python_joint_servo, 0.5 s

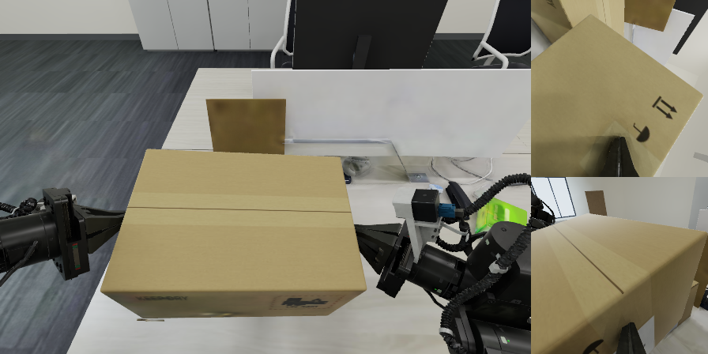R joints -11 48 42 1 -69 0, 255 -120 327, 53 85 -4, 84 -53 -10, 0. L joints 33 69 90 -88 63 -47, 244 207 368, 63 -66 -41, 52 -3 85, 0. Camera 4 -4 693, 71 3 -71, 3 -100 -1
right.servo_j([-0.185, 0.842, 0.726, 0.009, -1.197, -0.005])
right.gripper.move(0.000)
left.servo_j([0.569, 1.208, 1.578, -1.530, 1.105, -0.818])
left.gripper.move(0.000)

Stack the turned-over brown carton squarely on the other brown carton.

right.servo_j([-0.072, 1.107, 0.889, 0.535, -1.333, 0.025])
left.servo_j([0.471, 1.398, 1.883, -1.635, 1.322, -0.775])
